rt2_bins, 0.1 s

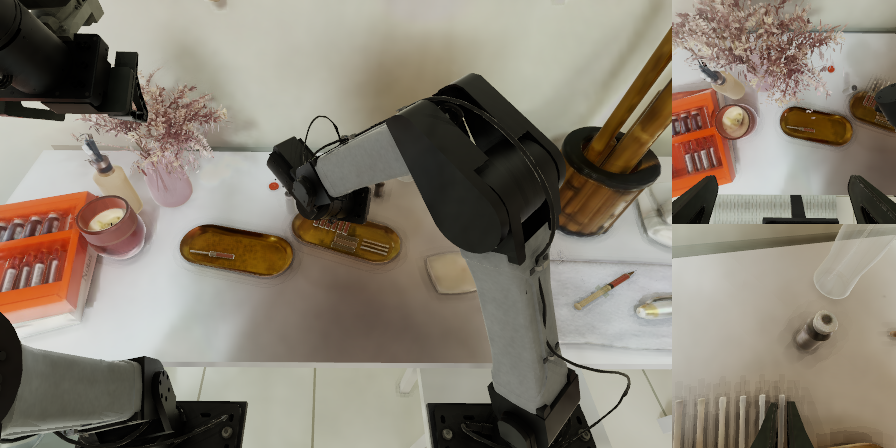R 399 -34 32, 62 -38 -69, -36 -92 19, 8. L 271 273 320, 47 1 -88, 0 -100 -1, 92. Camera -89 7 573, 62 0 -78, 1 -100 1

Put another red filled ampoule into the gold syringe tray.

0 128 129 128 128 128 130 255 128 128 128 128 128 128 0
